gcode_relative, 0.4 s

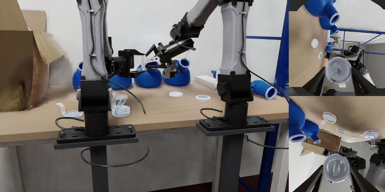R 331 3 166, 9 90 -43, -95 -4 -29, 61. L 329 25 164, 48 -88 -4, 8 0 100, 62. Camera -577 173 276, 95 -17 -26, -17 -98 0

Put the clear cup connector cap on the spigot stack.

T1 G91 G1 X-0.1 Y-0.2 Z-0.4 A-0.1 B0.2 C-0.1 S89.3
T2 G91 G1 X-0.8 Y-0.6 Z-0.9 A-0.3 B0.4 C0.0 S49.4
